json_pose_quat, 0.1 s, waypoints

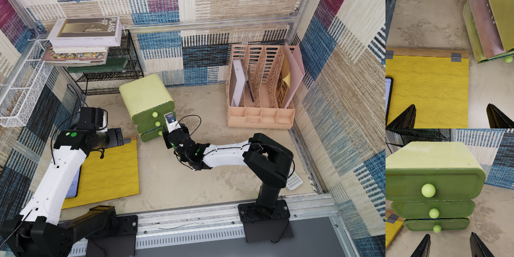R 343 44 182, 90 33 -28, 35 -94 1, 46. L 286 283 212, 51 6 -86, 14 -99 1, 84. Camera -150 -21 901, 55 -3 -84, -10 -100 -2
{"right": {"position": [0.343, 0.044, 0.182], "rotation": [0.102, -0.787, -0.146, -0.591], "gripper": 0.046}, "left": {"position": [0.286, 0.283, 0.212], "rotation": [0.012, -0.961, -0.068, -0.268], "gripper": 0.084}}

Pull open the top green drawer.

{"right": {"position": [0.343, 0.061, 0.185], "rotation": [0.096, -0.789, -0.139, -0.591]}, "left": {"position": [0.278, 0.284, 0.223], "rotation": [0.021, -0.962, -0.077, -0.262]}}
